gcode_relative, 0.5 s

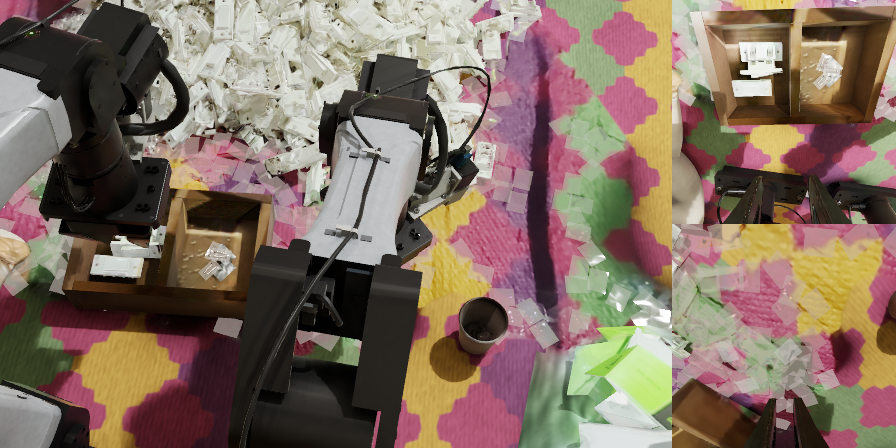R 296 -103 88, 7 1 -100, -64 -77 -5, 14. L 209 119 163, -2 0 -100, 20 -98 0, 34. Camera -86 -175 870, 45 13 -88, 28 -96 0

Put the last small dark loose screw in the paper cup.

T1 G91 G1 X-3.0 Y6.1 Z-35.3 A0.3 B0.9 C-9.3 S14.4
T2 G91 G1 X0.0 Y0.0 Z0.0 A0.0 B0.0 C0.0 S35.0
